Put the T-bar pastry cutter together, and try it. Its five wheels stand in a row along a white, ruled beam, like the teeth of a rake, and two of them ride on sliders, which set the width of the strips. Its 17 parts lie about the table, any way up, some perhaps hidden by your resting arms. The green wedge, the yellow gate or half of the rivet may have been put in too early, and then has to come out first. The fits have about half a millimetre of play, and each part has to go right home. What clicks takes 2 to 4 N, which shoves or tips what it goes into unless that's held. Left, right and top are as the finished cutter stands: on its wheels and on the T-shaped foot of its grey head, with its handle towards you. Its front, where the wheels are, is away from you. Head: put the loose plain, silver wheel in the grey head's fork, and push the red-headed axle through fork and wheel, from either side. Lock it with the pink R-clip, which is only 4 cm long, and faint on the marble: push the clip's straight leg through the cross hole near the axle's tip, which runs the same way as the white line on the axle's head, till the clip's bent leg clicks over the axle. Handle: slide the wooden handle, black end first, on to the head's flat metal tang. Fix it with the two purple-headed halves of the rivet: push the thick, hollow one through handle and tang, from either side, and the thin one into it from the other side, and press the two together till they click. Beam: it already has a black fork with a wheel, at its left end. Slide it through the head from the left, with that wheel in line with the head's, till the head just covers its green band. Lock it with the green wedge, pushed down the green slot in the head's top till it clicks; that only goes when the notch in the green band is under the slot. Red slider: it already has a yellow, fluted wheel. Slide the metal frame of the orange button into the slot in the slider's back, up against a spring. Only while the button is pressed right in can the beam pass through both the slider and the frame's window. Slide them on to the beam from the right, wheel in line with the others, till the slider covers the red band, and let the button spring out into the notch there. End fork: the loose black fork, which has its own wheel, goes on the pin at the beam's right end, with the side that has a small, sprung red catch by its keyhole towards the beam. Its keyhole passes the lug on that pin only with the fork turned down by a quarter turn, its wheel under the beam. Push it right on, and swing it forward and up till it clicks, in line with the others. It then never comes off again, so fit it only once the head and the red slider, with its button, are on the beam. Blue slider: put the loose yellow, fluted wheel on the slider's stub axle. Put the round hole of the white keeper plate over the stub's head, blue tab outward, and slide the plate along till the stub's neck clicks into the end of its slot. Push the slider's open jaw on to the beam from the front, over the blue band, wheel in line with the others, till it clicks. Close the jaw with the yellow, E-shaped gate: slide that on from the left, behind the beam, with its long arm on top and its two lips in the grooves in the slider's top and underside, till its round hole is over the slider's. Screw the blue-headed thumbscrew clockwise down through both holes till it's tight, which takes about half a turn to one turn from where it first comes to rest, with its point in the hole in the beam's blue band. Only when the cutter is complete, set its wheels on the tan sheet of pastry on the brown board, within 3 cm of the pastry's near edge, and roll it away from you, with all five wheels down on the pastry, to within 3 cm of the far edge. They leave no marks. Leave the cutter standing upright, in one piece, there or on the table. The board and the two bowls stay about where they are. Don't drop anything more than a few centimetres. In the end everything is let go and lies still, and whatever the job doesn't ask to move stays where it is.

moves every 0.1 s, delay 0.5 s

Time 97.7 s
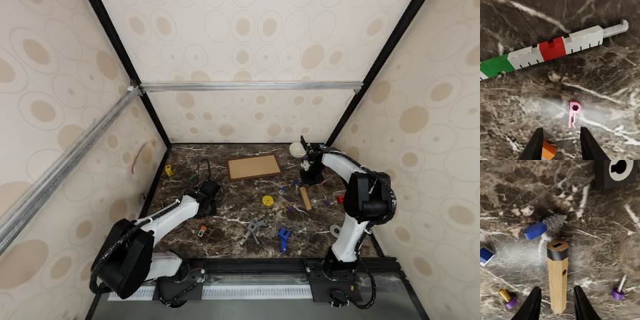C551 R590685355499600500600501503031 L461691320490597523597505522038

L491495503503498506500
L491495503503498505500
L491495503503498505500
L492495502503498505500
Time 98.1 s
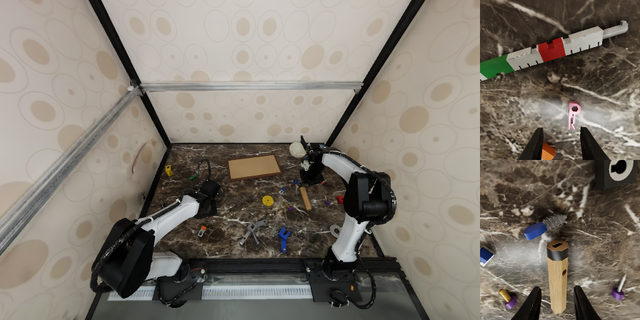C551 R590685355499600500600501503031 L460691320490597522597505522038

L492495502503498505500
L492495502503498505500
L491500504503498505500
L491505506503498504500
L491509507502498503500
L491512508502499502500
L492512509
L494511508
L496509507
L497507507
L496506506
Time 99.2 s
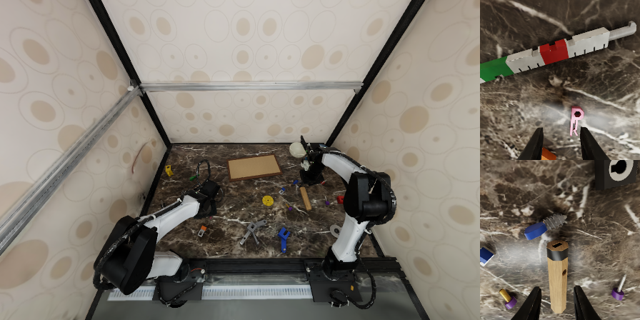C551 R590685355499600500600501503031 L459694321489597522597506524038

L496504505
L496505504
L496506504
L496506502
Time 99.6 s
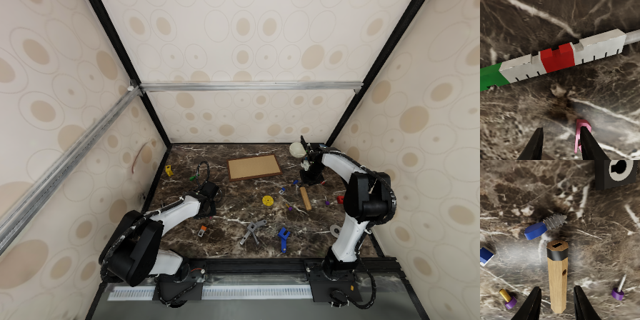C551 R590685355499600500600501503031 L458698323489597523597506524038

L495505499
L494505497
L494505496498499503500
L494505496498499503500
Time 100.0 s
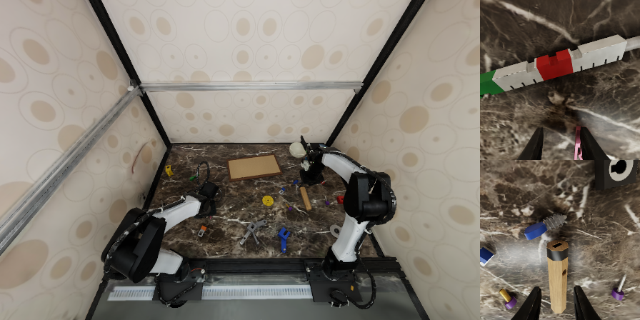C551 R590685355499600500600501503031 L458699324489596525597505524038

L494505495498499503500
L494505495498499503500
L494505495498499503500
L494505495498499503500
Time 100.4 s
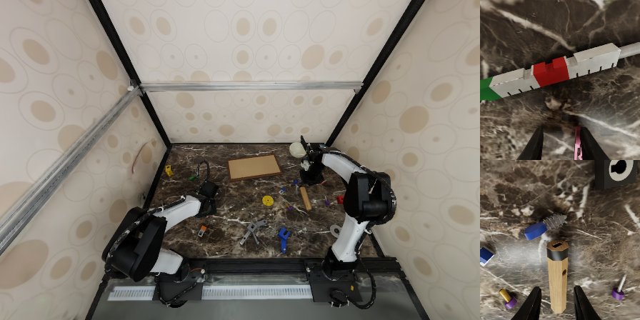C551 R590685355499600500600501503031 L459699326490596526597504524038

L494505495498499503500
L494505495498499503500
L494505495498499503500
L494505495498500503500
L497506495498500503500
L500507495498499503500
L501508494498499503500
L499507495498499503500
L499507494497499502500
L499508494497500502500
L499507494497500502500
L499508493497500502500
L499508493497500502500
L499507493497500502500
L499507493497500502500
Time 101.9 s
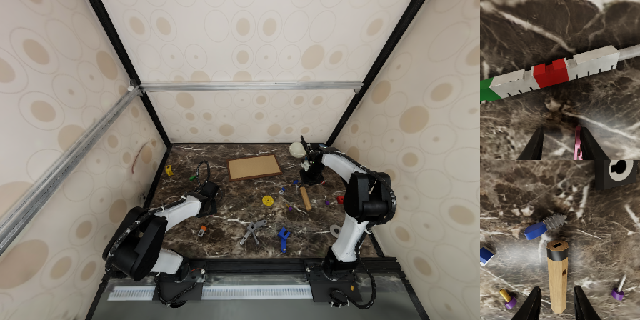C551 R590685355499600500600501503031 L459699326489596527597504525038

L499508493496500502500
L499507493496500502500
L499507493497500502500
L498507492497500502500
L498508492496500502500
L501509491496500502500
L504510491497500502500
L504510490496500502500
L504510490496500501500
L502510490495500500500
L502510490495501500500
L502510490495501500500
L502510490495501500500
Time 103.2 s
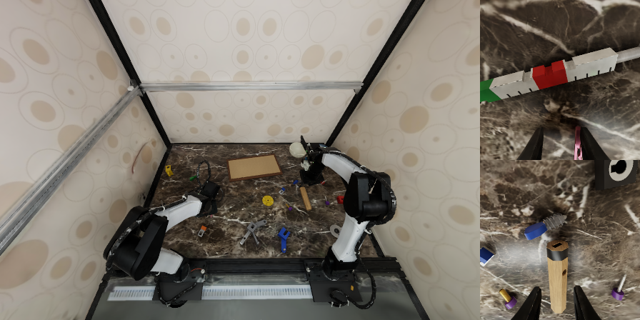C551 R590685355499600500600501503031 L459699326487595528597506525038

L502510489495501500500
L502510489495501500500
L502510489495501500500
L502510489495501500500
L502510489495501500500
L502510489495501500500
L502510489495501500500
L502510489495501500500
L505511488495501500500
L507512487495501500500
L507512487495501500500
L506512486494501500500
L505512485493502500500
L504512485493502499500
L504512485493502499500
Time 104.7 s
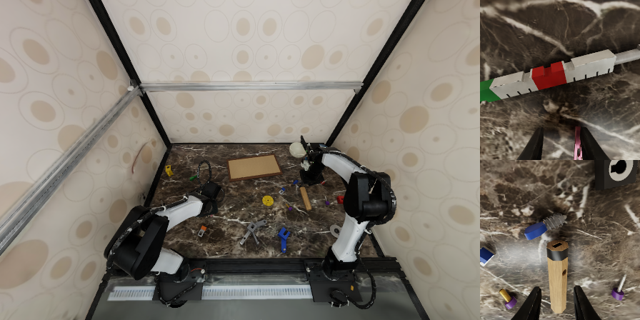C551 R590685355499600500600501503031 L460699327486595529596506526038

L504512485493502499500
L504512485493502499500
L504512485493502499500
L504513485493502499500
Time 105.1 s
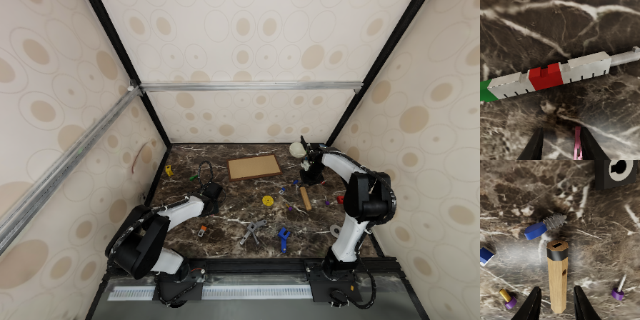C551 R590685355499600500600501503031 L460699327485594530596506527038

L504512485493502499500
L504512485493502499500
L504512485493502499500
L504512485493502499500
L504512485493502499500
L504512485493502499494
L504512485493502499494
L503512485492502499488
L502512485493501500488
L501512485493501500488
L499512484492501501488
L497511483492501502490
L495511483492500503492
